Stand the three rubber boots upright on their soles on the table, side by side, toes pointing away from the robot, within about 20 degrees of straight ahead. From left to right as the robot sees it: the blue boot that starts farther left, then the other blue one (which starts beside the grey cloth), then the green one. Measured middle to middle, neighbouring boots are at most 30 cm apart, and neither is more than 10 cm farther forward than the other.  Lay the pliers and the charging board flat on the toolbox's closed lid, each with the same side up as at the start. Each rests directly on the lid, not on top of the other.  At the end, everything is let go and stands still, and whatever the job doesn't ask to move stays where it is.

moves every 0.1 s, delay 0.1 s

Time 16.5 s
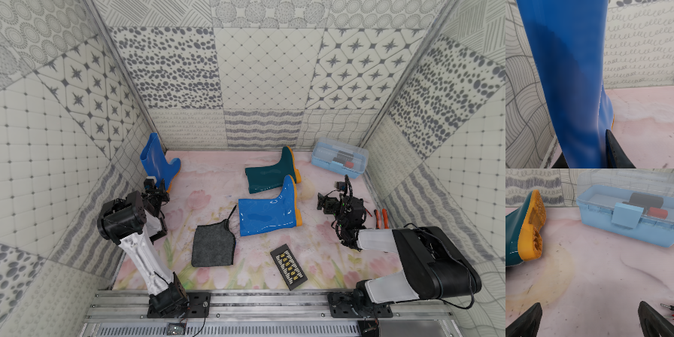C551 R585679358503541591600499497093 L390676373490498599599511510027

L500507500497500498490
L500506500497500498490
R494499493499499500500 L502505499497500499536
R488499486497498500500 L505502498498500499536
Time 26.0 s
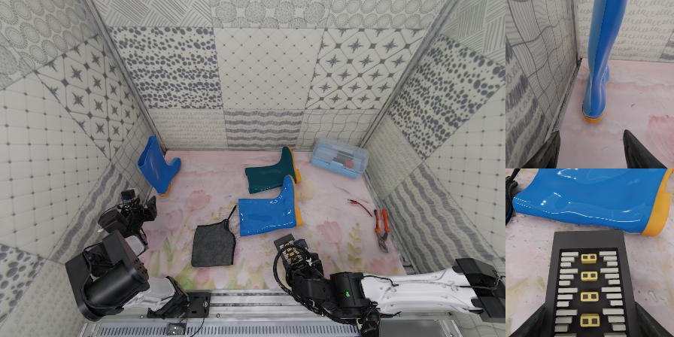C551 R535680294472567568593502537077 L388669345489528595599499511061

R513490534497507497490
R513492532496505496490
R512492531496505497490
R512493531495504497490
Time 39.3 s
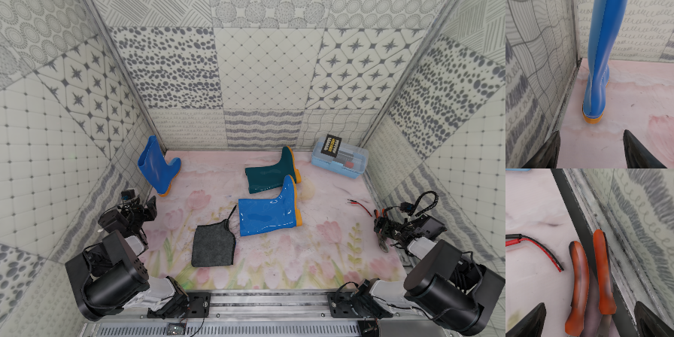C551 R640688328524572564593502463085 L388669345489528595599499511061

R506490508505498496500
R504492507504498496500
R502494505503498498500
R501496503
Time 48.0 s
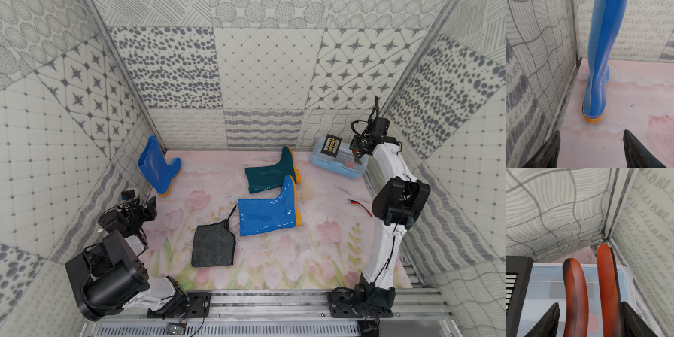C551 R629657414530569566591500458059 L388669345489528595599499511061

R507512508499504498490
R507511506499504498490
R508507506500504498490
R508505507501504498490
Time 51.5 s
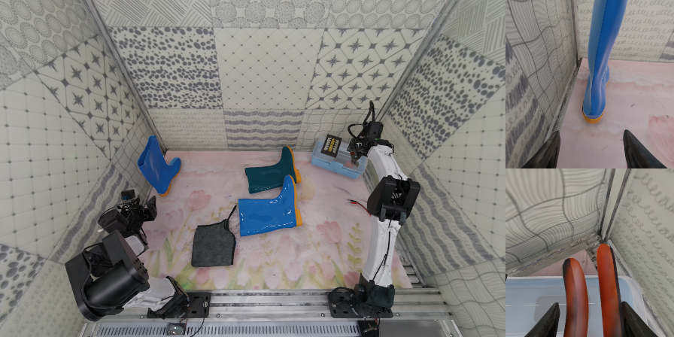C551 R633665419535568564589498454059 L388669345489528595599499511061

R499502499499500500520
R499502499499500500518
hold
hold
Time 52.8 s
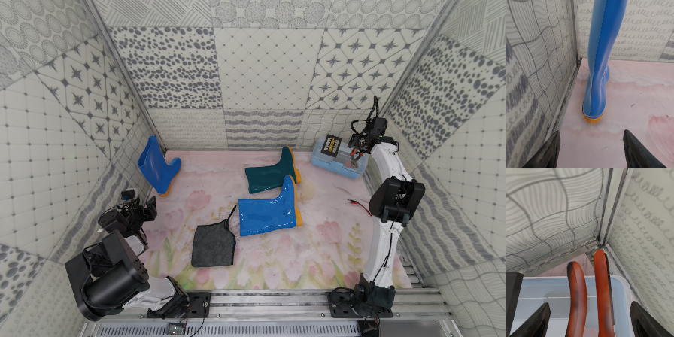C551 R632656417535566567589499454077 L388669345489528595599499511061

R482454486506496491500
R476465482503494488500
R471471479502493485500
R470472477503493483500
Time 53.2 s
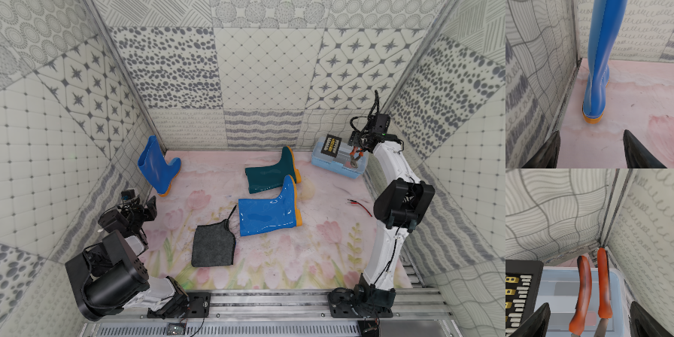C551 R626649412536564568591494458077 L388669345489528595599499511061

R472473476504493482500
R473473476505493482500
R475474477506493482500
R476476476506493482500
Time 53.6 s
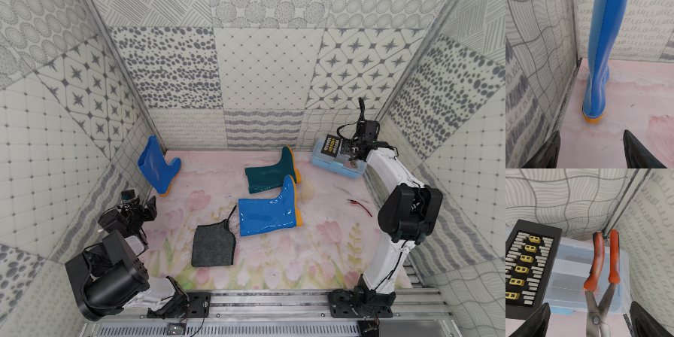C551 R616649403537563568593481468077 L388669345489528595599499511061

R476478476507493483479
R475479476507493483479
R475480476508493484488
R475480476509493484500
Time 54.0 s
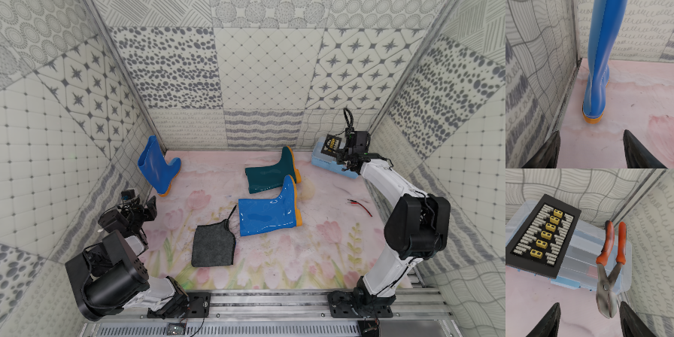C551 R605651392539559571591465479057 L388669345489528595599499511061

R475482475509493485500
R476482476509493485500
R476483476509493485500
R476484476509494486500
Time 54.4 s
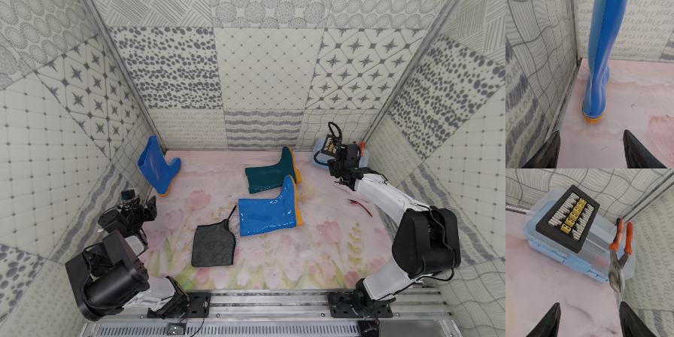C551 R594652383539554575587452489057 L388669345489528595599499511061

R475486475509494486500
R475487474508494486500
R476488474508494487500
R477489473508494487500
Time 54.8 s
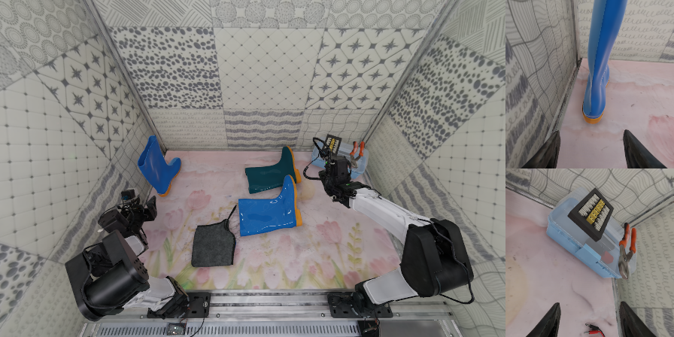C551 R584655373538548579580440499057 L388669345489528595599499511061

R478490473508495487500
R478491473508495487500
R478492473508494488500
R478492472508494488500
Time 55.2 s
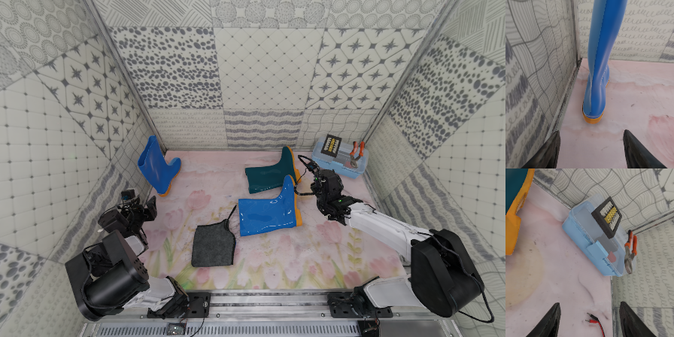C551 R575657364535543583571429507057 L388669345489528595599499511061

R478493471508494488500
R478494472508494489500
R479495471508494489500
R480496471508495489500
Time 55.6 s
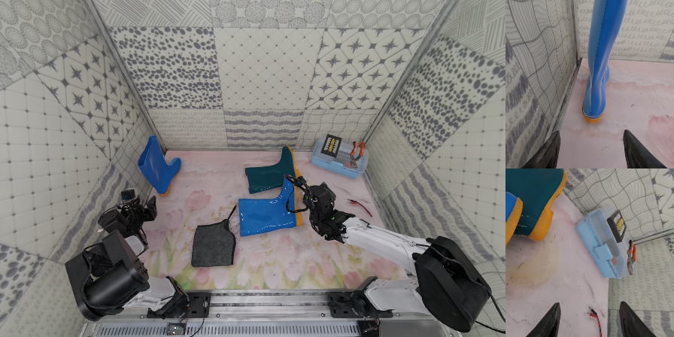C551 R566660355531538587560421513057 L388669345489528595599499511061

R480497471508494490500
R481497471508494490500
R482498470508494490500
R481498470508493491500
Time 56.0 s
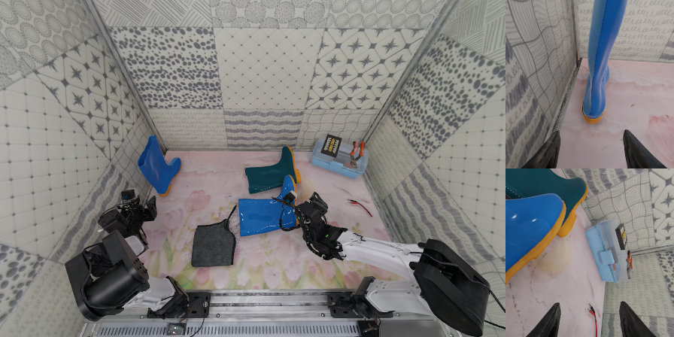C551 R556665343524533591545413519057 L388669345489528595599499511061

R481498470508493491500
R481500471507493491500
R481502471507493490500
R481505471506493489500
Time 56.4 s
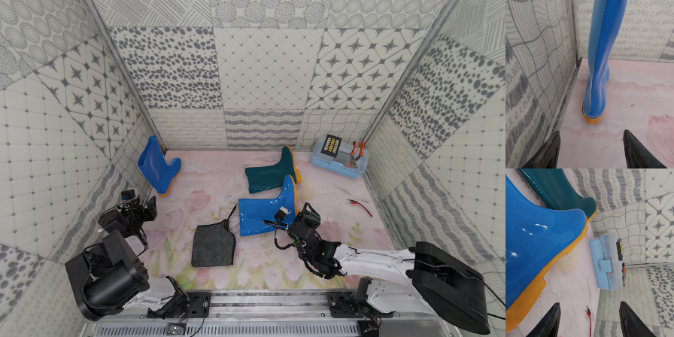C551 R547667333515527595531407521057 L388669345489528595599499511061

R482509470505493488500
R482509471505492489500
R483511471505492489500
R484514472505492489500
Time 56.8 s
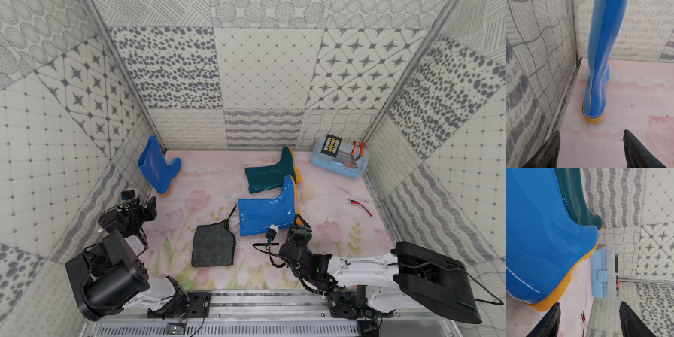C551 R538671323505524597514404523057 L388669345489528595599499511061

R485517477504493490500
R487520482502494491500
R493523492500497495500
R497523498498499498500
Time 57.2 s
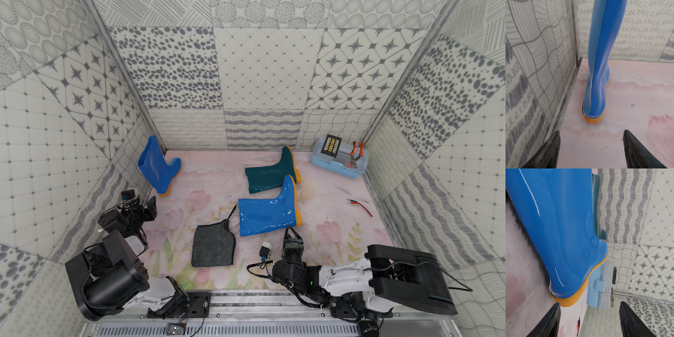C551 R532679315497523597497403523057 L388669345489528595599499511061

R499515502
R499513504497500504500
R498511505497501506500
R498509505497501506500
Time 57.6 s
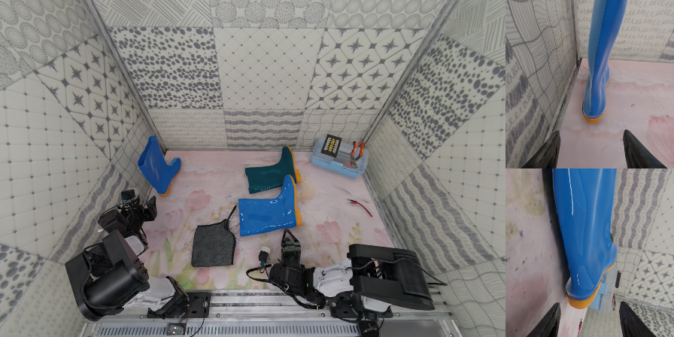C551 R532686315497526596491404526057 L388669345489528595599499511061

R498509505497501506500
R498508505498501506500
R498508505498501506500
R498506504499501506500
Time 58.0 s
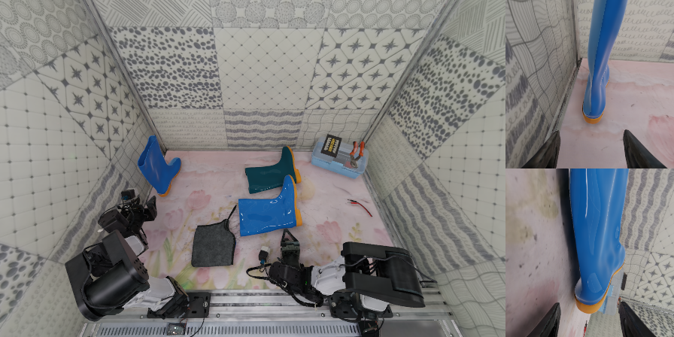C551 R532689316497530595491405529057 L388669345489528595599499511061

R498504504499501506500
R498504505498501506500
R499506505498501506500
R499505505499501505500
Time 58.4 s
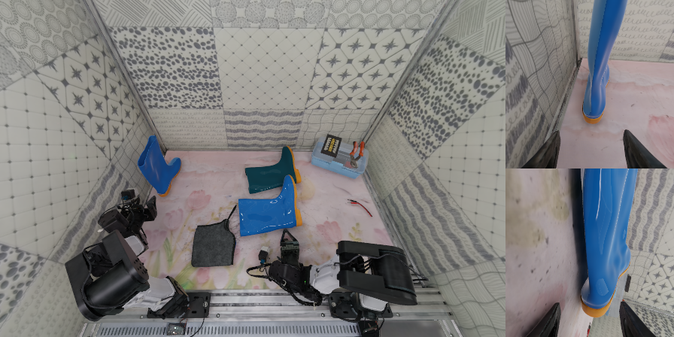C551 R532692316497531595492405531057 L388669345489528595599499511061

R499504503499501505500
R499504502499501503500
R500504501498500503500
R500504501
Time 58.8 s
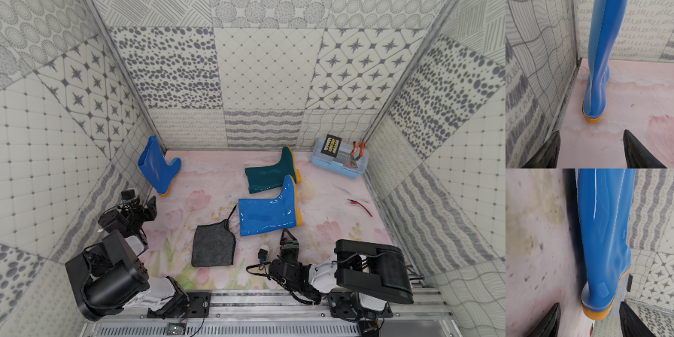C551 R531692317497531595495405531057 L388669345489528595599499511061

R501504501
R501504500
R501504500
R501503499
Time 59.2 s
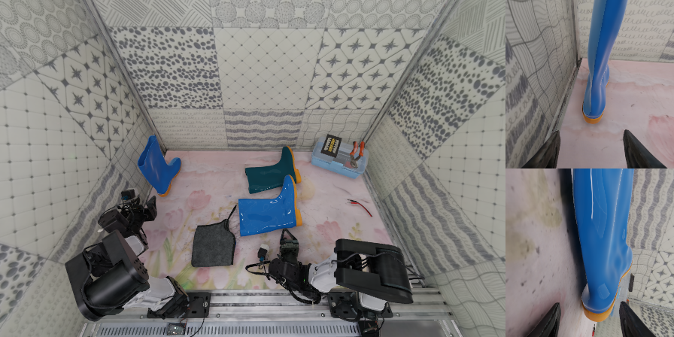C551 R531692317497531595497405531057 L388669345489528595599499511061

R502503499
R502503499
R502502499
R502502499
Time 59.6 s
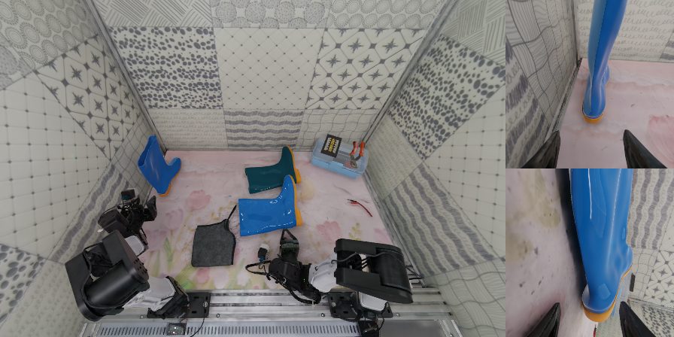C551 R531692318497531595498405531057 L388669345489528595599499511061

R502502499
R502503499
R502502499
R502502499
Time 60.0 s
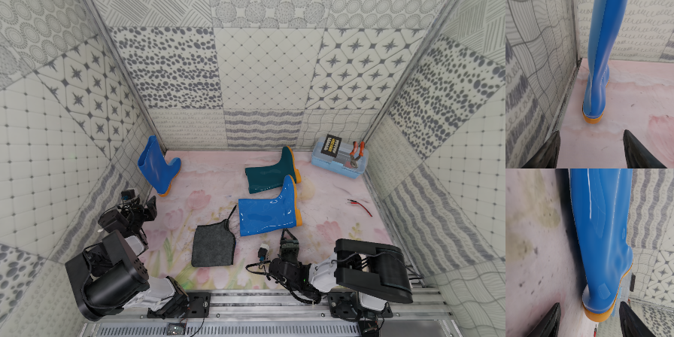C551 R531692318497531595499405531057 L388669345489528595599499511061

R502502499
R502504505
R502505511500499498500
R502505519500498497500
R501504523499497497500
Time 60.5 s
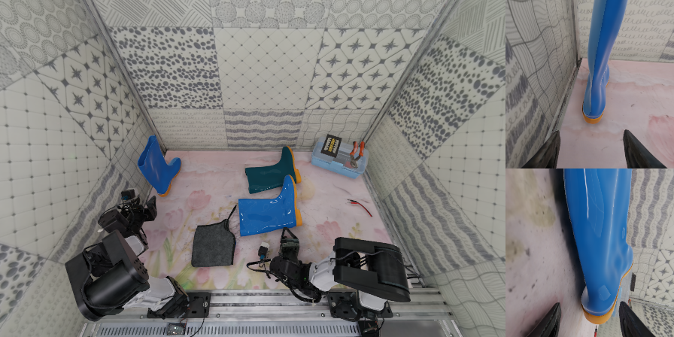C551 R532692320497531595500405531056 L388669345489528595599499511061

R498504525499496497500
R495505526498496496500
R493504526498496496500
R492504526498495496500
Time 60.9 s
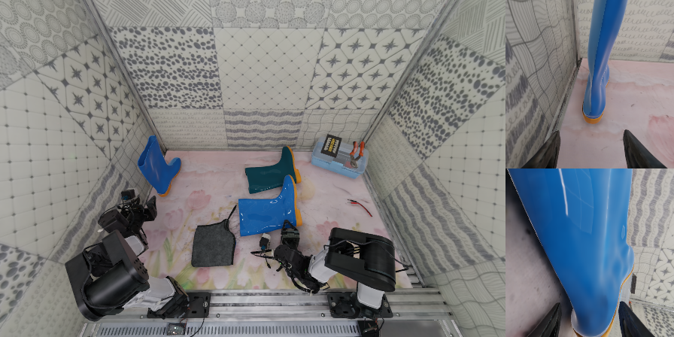C551 R533692328499530595501405530056 L388669345489528595599499511061

R492504523498495497500
R493505520498496497500
R493505512499496497460
R494505506499497496460
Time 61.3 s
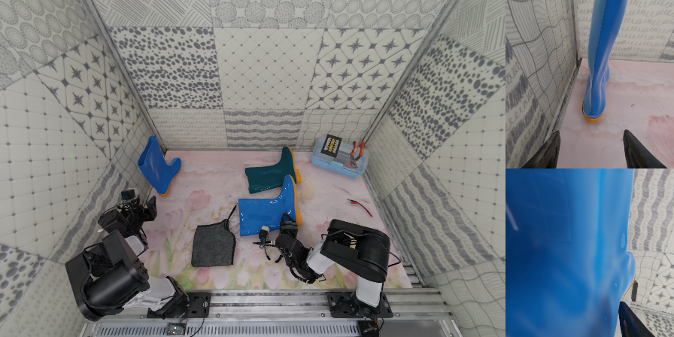C551 R532693335497532595500405532049 L388669345489528595599499511061

R495500503500498498460
R496499503500499498460
R496499503500499498460
R499489503505499500490
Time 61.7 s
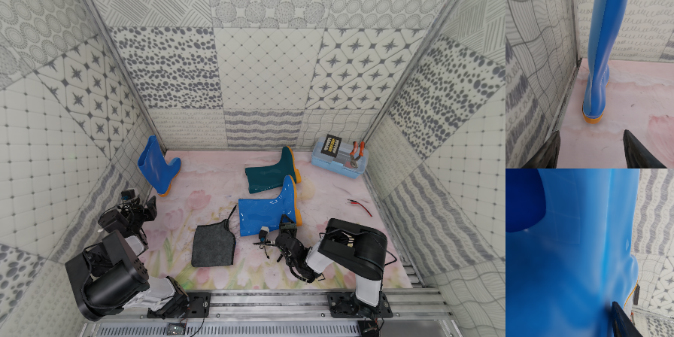C551 R532693335496533594499405533042 L388669345489528595599499511061

R503478502510500502490
R505462499514501506490
R506449497517503510490
R504437498517506516462
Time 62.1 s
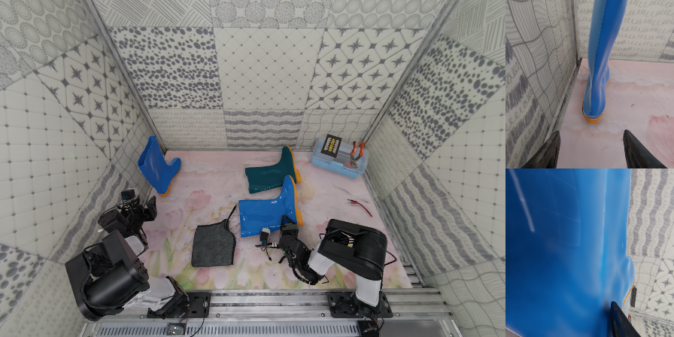C551 R533692334492530595497405530039 L388669345489528595599499511061

R502425499517509523463
R499426502515511526466
R500433502513512527469
R501446504511512523471
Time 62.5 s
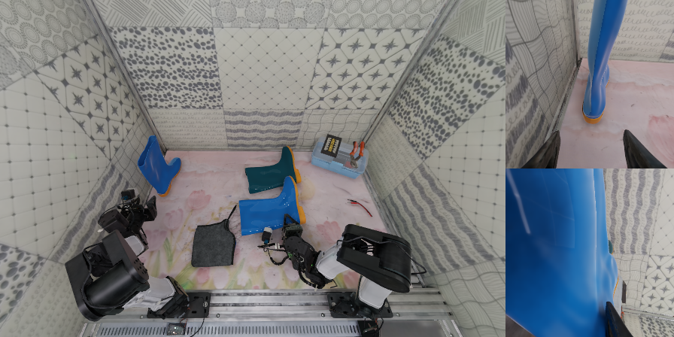C551 R532682332489525596505403526030 L388669345489528595599499511061

R501453505511511520472
R501455507512511518472
R500454508513510518472
R498451508514510519490
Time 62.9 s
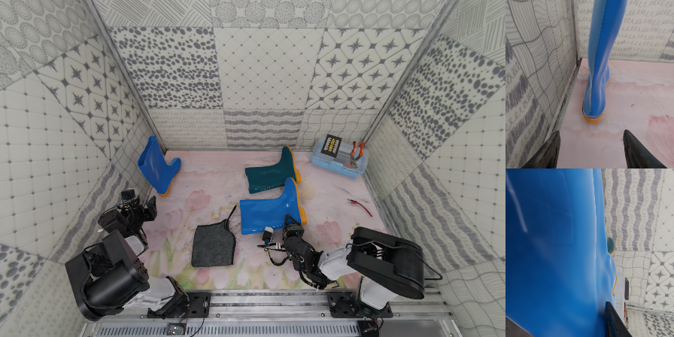C551 R533682331490527596507404528030 L388669345489528595599499511061

R498451509514510519490
R498453509514509518490
R500461507512508515490
R503472505509507512490
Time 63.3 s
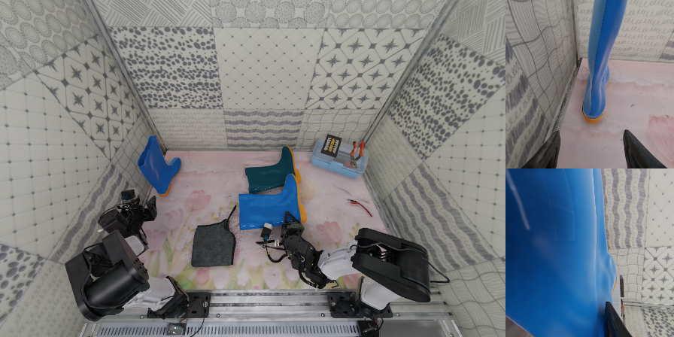C551 R532675332492521597515404522030 L388669345489528595599499511061

R504483503506505508490
R502489502504502506490
R499492501503500504490
R497496501501499502490
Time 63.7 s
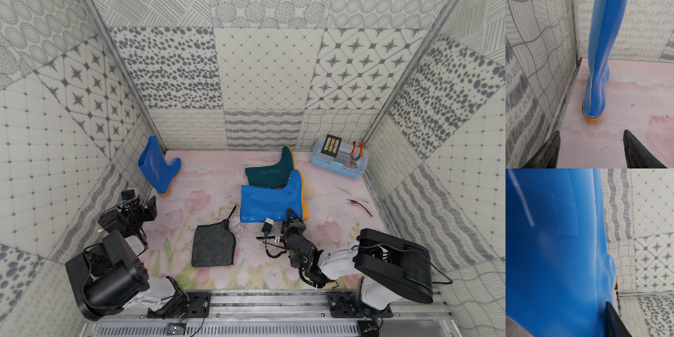C551 R533670333496514599523404515030 L388669345489528595599499511061

R498499500
R498501500
R498502500
R498502500
R498502500
R498502500
R498502500
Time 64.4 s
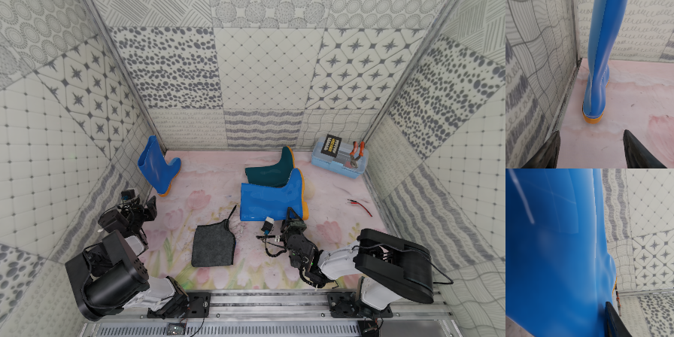C551 R533669333496513599525404513030 L388669345489528595599499511061

R498502500
R499502500
hold
hold
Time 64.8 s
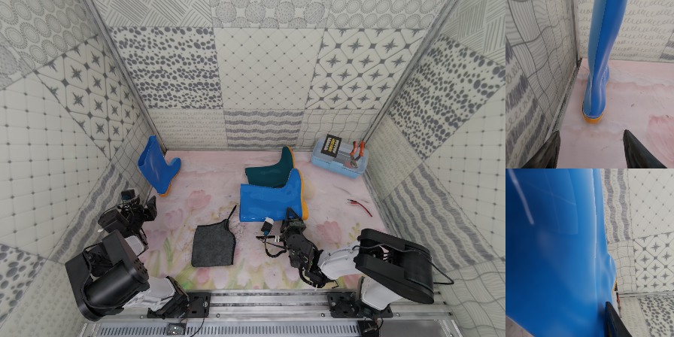C551 R533670333495514599524404515030 L388669345489528595599499511061

hold
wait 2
R493498504501501504490
R486496509501501507490
R475493515500501511490
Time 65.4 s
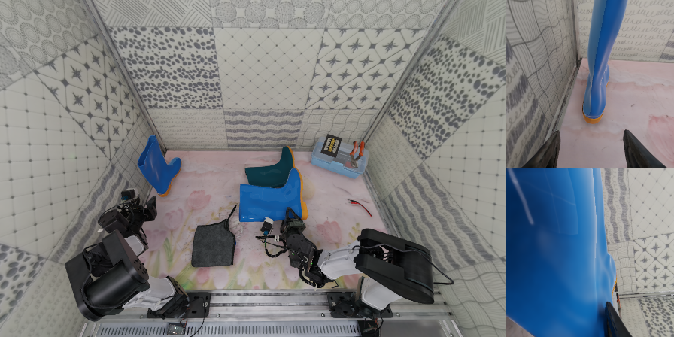C551 R531669334495513599525404514030 L388669345489528595599499511061

R469497519499502513490
R466501521498502514490
R465505521497501514490
R466506521497501514490
